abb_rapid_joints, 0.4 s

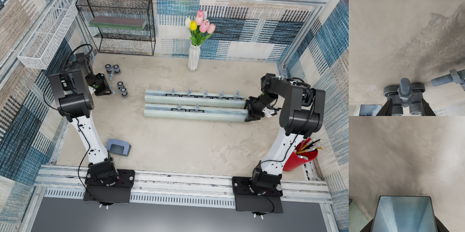R joints -7 111 72 -52 -15 83, 340 -302 26, 0 26 -97, -100 0 1, 55. L joints 21 118 86 -47 22 -100, 425 398 55, 29 -28 -91, 86 50 12, 31. Camera -191 41 877, 51 1 -86, 6 -100 2
T_ROB_R: MoveAbsJ [-7.1,110.9,72.0,-52.2,-15.1,82.9], vmax, fine, tool0;
T_ROB_R: g_MoveTo 55.1;
T_ROB_L: MoveAbsJ [20.6,117.6,86.4,-46.6,21.8,-100.2], vmax, fine, tool0;
T_ROB_L: g_MoveTo 31.3;

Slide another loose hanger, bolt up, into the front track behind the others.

T_ROB_R: MoveAbsJ [-7.0,111.3,71.4,-51.6,-14.5,83.0], vmax, fine, tool0;
T_ROB_R: g_MoveTo 45.3;
T_ROB_L: MoveAbsJ [20.8,121.3,84.7,-42.4,22.3,-99.0], vmax, fine, tool0;
T_ROB_L: g_MoveTo 30.1;
